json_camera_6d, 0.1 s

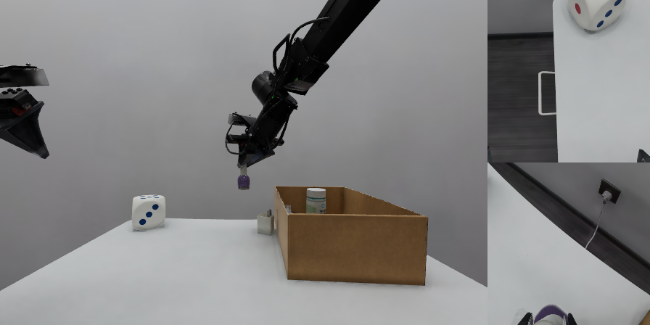R 1 4 508, -43 70 57, 78 -2 62, 15. L -342 -18 299, 7 69 72, 100 -1 -9, 78. Camera 194, -1 -100 -3
{"right": {"position": [0.001, 0.004, 0.508], "rotation": [-0.446, -0.714, 0.540, 0.784, -0.020, 0.621], "gripper": 0.015}, "left": {"position": [-0.342, -0.018, 0.299], "rotation": [0.058, -0.724, 0.688, 0.996, -0.006, -0.090], "gripper": 0.078}}

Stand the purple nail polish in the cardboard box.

{"right": {"position": [0.057, -0.012, 0.473], "rotation": [-0.460, -0.713, 0.529, 0.768, -0.020, 0.640], "gripper": 0.000}, "left": {"position": [-0.342, -0.018, 0.299], "rotation": [0.057, -0.724, 0.687, 0.996, -0.006, -0.088], "gripper": 0.079}}
